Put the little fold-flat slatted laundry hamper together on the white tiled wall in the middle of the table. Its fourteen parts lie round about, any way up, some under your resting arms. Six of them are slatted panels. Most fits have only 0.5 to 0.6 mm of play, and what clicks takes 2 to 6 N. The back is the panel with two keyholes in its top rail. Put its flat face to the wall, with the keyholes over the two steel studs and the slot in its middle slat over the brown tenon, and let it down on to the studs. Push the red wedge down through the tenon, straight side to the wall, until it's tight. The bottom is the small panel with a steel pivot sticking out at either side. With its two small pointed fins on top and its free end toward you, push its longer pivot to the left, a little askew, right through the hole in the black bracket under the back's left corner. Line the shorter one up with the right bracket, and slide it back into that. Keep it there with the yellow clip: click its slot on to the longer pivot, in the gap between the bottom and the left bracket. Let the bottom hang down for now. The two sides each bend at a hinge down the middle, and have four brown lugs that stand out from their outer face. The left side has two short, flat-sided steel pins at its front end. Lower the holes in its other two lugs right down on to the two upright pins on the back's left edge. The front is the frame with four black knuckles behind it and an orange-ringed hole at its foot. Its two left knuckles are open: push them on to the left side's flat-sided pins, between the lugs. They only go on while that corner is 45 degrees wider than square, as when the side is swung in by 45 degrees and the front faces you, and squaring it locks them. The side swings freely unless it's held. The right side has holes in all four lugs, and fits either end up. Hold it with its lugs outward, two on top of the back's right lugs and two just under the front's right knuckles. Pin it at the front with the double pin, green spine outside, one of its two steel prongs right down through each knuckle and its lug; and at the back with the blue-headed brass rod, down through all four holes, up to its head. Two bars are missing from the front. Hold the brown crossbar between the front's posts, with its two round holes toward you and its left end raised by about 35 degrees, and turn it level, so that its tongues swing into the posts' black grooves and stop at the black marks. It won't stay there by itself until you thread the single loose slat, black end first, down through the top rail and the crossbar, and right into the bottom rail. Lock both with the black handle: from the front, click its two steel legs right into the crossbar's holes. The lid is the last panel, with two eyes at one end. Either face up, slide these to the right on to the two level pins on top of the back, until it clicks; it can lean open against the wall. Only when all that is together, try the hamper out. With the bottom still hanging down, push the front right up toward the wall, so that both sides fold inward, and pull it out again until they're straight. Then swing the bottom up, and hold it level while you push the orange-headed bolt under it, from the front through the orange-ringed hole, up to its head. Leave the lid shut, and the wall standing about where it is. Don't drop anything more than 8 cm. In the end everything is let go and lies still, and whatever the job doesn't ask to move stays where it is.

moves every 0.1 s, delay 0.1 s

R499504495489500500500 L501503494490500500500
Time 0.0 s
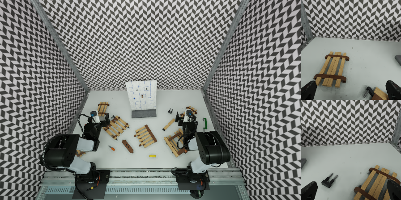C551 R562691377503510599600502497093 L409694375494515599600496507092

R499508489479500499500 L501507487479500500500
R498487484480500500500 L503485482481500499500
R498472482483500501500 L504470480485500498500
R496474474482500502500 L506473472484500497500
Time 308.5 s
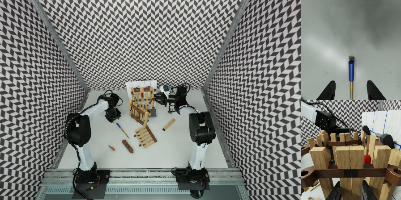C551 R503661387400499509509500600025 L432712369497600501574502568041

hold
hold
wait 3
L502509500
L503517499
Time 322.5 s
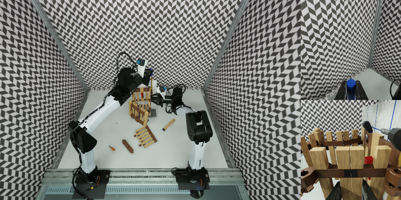C551 R497663388401499510510501599025 L503614400564500576576499436011

R500502498
R501501498
R500501498
R500502498
R501502499
R501503499
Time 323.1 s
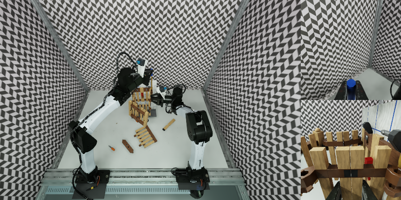C551 R497663388401499510510500599025 L503614400564500576576499436011

R500503499
R500502499
hold
hold
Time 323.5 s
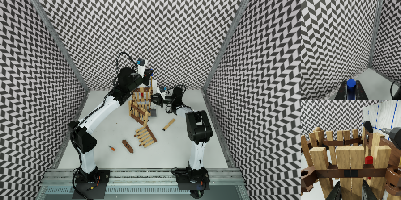C551 R497664387401499510510501599025 L503614400564500576576499436011

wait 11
R500501500
R501502500498500500490
hold
hold
hold
hold
hold
hold
hold
hold
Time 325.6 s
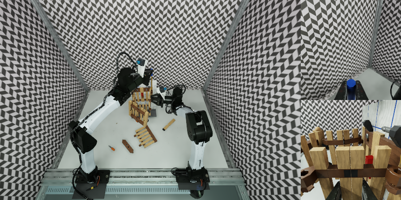C551 R497664387401499510510502599025 L503614400564500576576499436011

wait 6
L500503500
L500506500
L500506500
L500506500
L499502499
hold
hold
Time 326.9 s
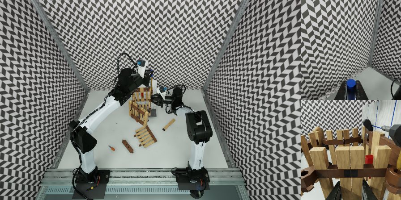C551 R497664387401499510510502599025 L503615400564502576576499436011

hold
L499498499
L499495498
L499495498
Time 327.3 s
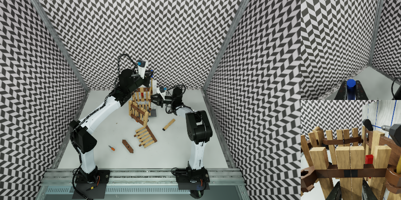C551 R497664387401499510510502599025 L503616400564501576576499436011

L499496498
L499497499
hold
hold
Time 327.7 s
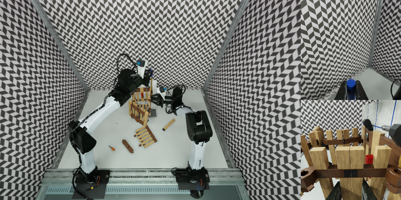C551 R497664387401499510510502599025 L503615400564500576576499436011

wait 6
L500502500
L500503500
L500503500
L500503500
L500503500
L500503500
L500502500
hold
hold
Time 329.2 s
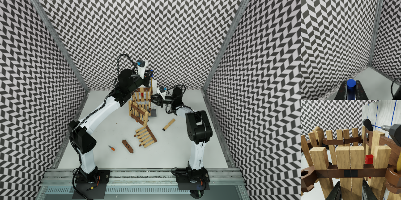C551 R497664387401499510510502599025 L503616400564501576576499436011

hold
L500501499501500499490
L500502500
L500503499502500499490
L500502499
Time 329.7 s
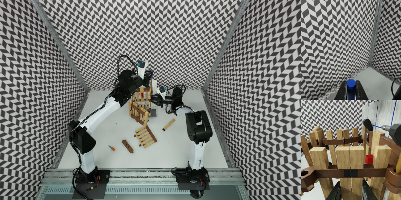C551 R497664387401499510510502599025 L503617400564500577577499436011

L500502499
L501501499
hold
hold
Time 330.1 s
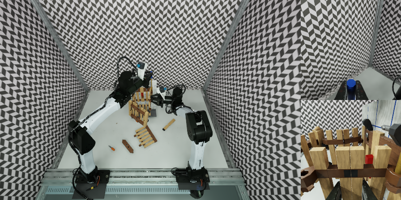C551 R497664388401499510510502599025 L503619400564500577577499436011

L501498499
L501498499
L501498499
L501498499
L501498499
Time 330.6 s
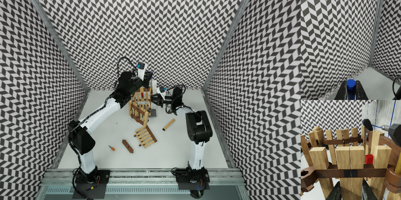C551 R497664388401499511510502599025 L503619400564499577577499436011

L501498499
L501498499
L501498499
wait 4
L501501499500500500509
L503503498
L502506499
L502508499
L502510499
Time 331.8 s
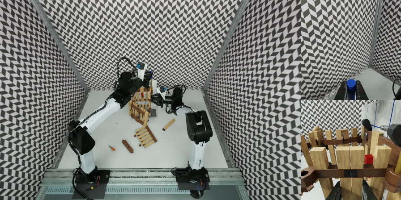C551 R497664388401499511511502599025 L503619400564498577577500436011

L502512500
L502511500
L502509500
L502506499
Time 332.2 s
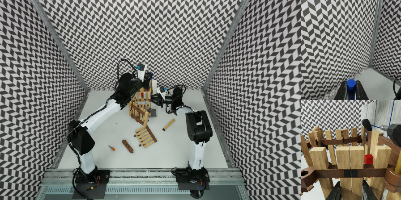C551 R497664388401499511511502599025 L503620400564497577577500436011

L502506499
L502506499
L502506499
L502506499
L502506499
L502505500
L502505500
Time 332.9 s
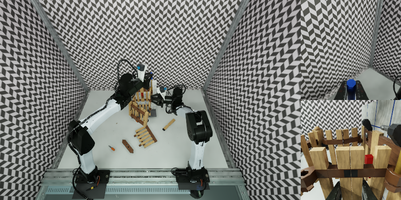C551 R497664388401499510510502599025 L503621400564498577577500436011

L501504500
L501503500
L501504500
L501503500
L501502500
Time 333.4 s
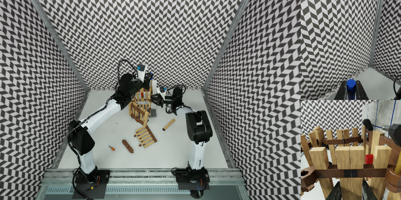C551 R497664387400499510510502599025 L503621400564498577577500436011

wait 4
L501503500
L501506500
L501509500
L501511500499501500500
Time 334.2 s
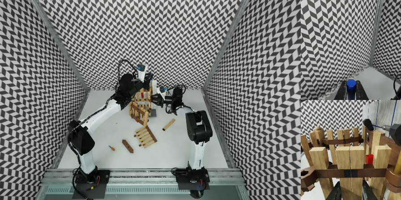C551 R497664387400499510510502600025 L503623400564500577577500436011

L500509500
L500505500
L500505500
L499503499
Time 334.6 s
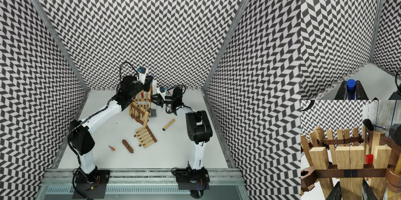C551 R497664387400499510510502599025 L503627400564503577577500436011

L499502499502500498500
L499500499502500497500
L499496499503501497500
L499493499503501497500
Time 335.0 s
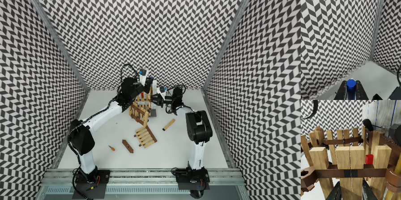C551 R497664387401499510510502599025 L503631400564504577577500436011

L499491498503501497500
L499491498503501497500
L499491498503501497500
L499491498503501497500
L499491499503501497500
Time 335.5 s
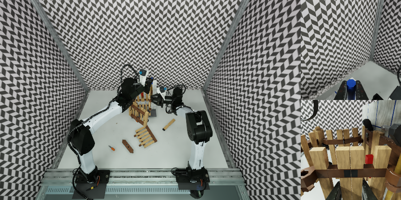C551 R497664387401499510510502599025 L503631400564503577577500436011

L499492499502501497500
L499492499502501498500
L499492499
L499493499
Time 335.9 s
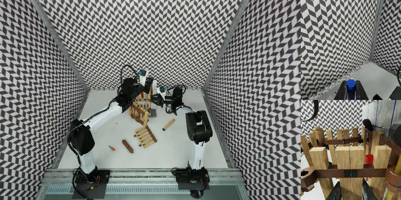C551 R497664387401499510510502599025 L503630400564502577577500436011

L499493499
L499495499
L499497500
hold
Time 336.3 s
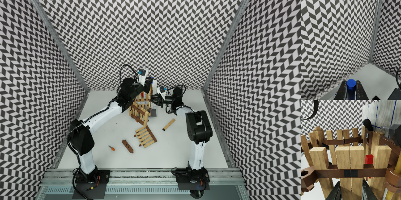C551 R497664387401499510510502599025 L503629400565500576576500435011

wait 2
L499506501
L497511502500499500500
L497512502
L499516502
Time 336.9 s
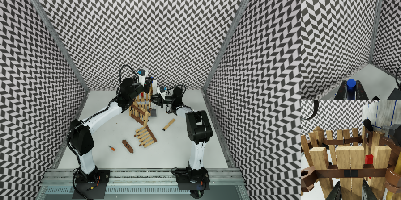C551 R497664387401499510510502599025 L503629399565499576576500435011

L500520503
L501522503
L501524504497499502500
L501527504496499503500
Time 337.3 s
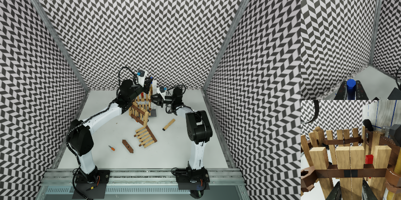C551 R497664387401499510510502599025 L503629399565495576576500435011

L501530504495499503500
L501532505495499504500
L501533505494499504500
L501531505494499504500
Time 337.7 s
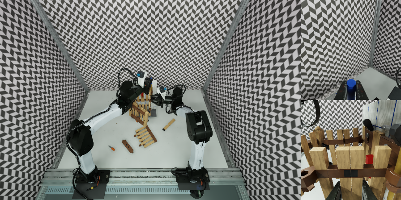C551 R497664387400499510510502599025 L502630399565494576576500435011

L502528505494499504500
L502527505494499505500
L501527505494499505500
L501526506494499505500
L501526505494499505500
L502526505494499504500
L502525505495499504500
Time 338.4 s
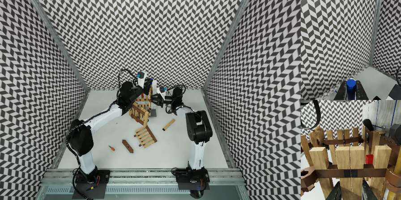C551 R497664387400499510510502600025 L502632399565495576576500435011

L501520505496499504500
L501515505497499503500
L502512504498499502500
L502510503
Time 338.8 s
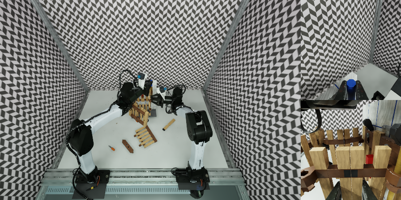C551 R497664387400499510510502599025 L503636399565499576576499435011

L501505503
L499498502
L498492500
L498491500
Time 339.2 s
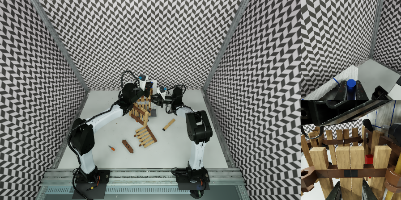C551 R497664388401499510510502599025 L503639400564502576576499436011

L499491500
L499491500
L499491500
L499492500
L499492499
L499492499
L500495500501500499500
L500499500
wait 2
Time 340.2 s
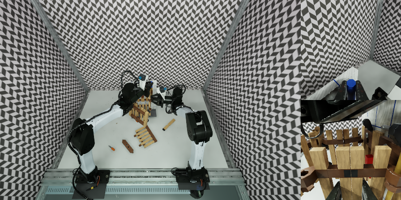C551 R497664388401499510510502599025 L503638400564500576576499436011

L500504500
L500505500
L500505500
L501505500
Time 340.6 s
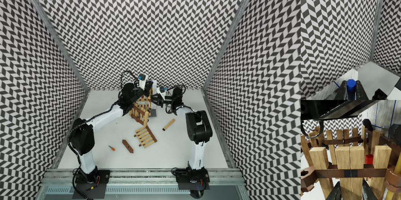C551 R497664388401499510510502599025 L503638400564499576576499436011

L501505500
L500505500
L500505500
L500505500
L500503500
L500502500
L500503500
L500502500
L500502500
L501502500
L500502500
L500502500
hold
L499502500499500499500
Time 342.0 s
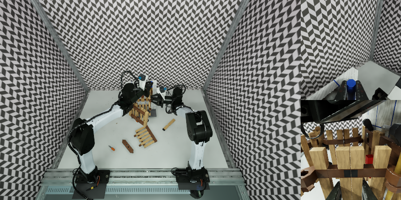C551 R497664387401499510510502599025 L503639400564500576576499436011

L497501500500500497500
L497501500500500497500
L498498500500500497500
L499493500501500497500
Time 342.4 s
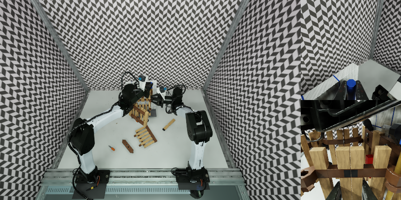C551 R497664387401499510510502599025 L503641400564502577577498436011

L499492500502500497500
L499492499502500497500
L499492500502500497500
L499492500502500497500
L500492499502500497500
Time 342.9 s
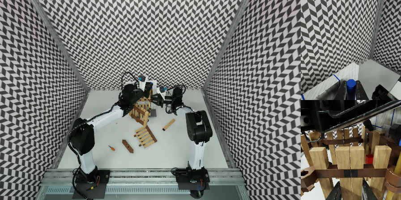C551 R497664387401499510510502599025 L503641400564501577577498436011

L500493499
L500493499
L500494499
L500495499
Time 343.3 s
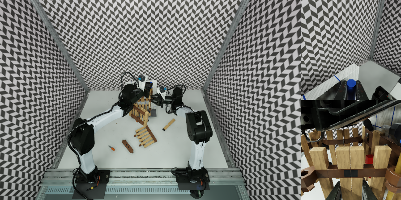C551 R497664387401499510510502599025 L502640400564500577577497436011

L500496499
L500498499
hold
hold
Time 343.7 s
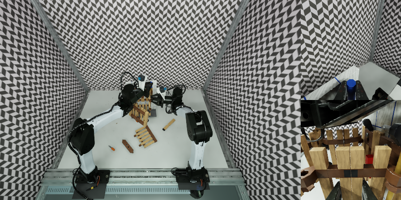C551 R497664387401499510510502599025 L502639400564499577577497436011

L502501498500501501500
L504503497
L504505497
L502507499499501502500
L502509499
L502511499
L502513499
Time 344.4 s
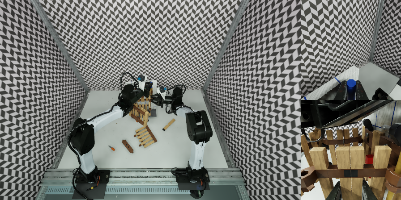C551 R497664387401499510510502599025 L502639400564498577577497436011

L503514499498501503500
L503513499498501503500
L503512500498501503500
L503512500498501503500
